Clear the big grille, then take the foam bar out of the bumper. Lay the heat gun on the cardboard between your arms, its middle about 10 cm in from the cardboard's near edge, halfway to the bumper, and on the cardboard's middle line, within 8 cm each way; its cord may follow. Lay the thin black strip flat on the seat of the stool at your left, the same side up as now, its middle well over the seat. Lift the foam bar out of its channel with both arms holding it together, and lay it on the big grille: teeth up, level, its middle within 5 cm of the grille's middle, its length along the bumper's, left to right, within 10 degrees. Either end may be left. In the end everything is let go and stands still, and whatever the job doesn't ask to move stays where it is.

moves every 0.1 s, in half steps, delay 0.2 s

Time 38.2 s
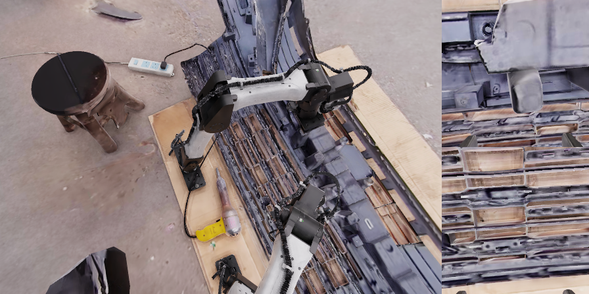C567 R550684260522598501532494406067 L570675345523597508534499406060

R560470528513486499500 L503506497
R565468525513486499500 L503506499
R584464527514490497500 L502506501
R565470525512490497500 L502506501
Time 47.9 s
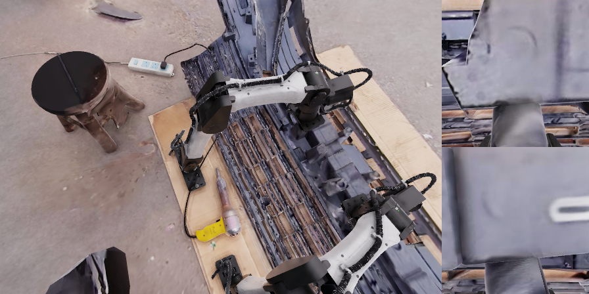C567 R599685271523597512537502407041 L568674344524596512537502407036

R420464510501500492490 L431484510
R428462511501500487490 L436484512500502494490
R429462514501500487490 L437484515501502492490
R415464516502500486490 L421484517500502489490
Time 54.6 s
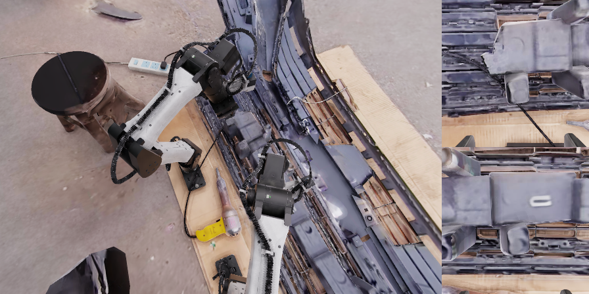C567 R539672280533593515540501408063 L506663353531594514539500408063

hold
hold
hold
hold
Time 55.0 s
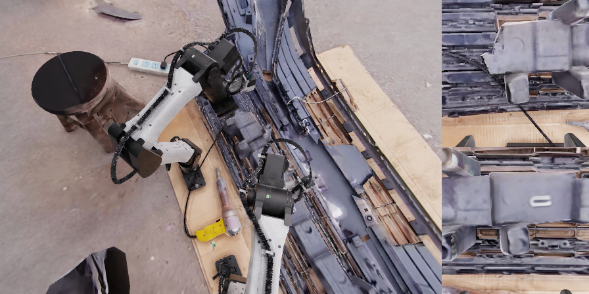C567 R539672280533593515540501408063 L506663353531594514539500408063

hold
hold
hold
hold
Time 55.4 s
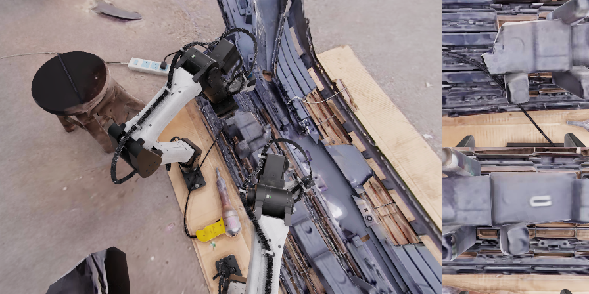C567 R539672280533593515540501408063 L506663353531594514539500408063

done
